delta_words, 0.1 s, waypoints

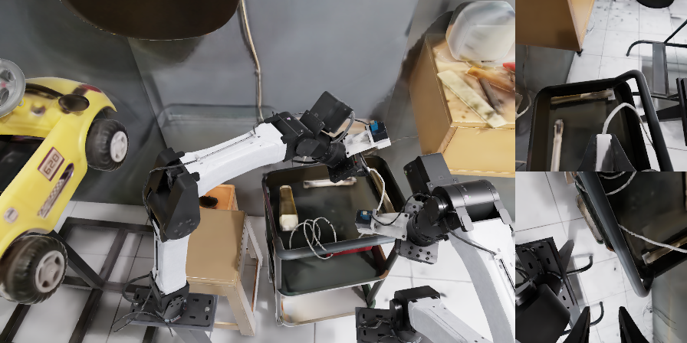R 253 689 336, -7 97 22, 29 -19 94, 29. L 200 660 505, 74 67 5, 5 2 -100, 13. Camera 887, -5 79 61, 100 6 0

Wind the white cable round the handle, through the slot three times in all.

R right 15 up 7 away 12 tipaway 4 cw 10 open 1 L up 72 away 4 tipaway 2 ccw 8 tipright 6 close 13
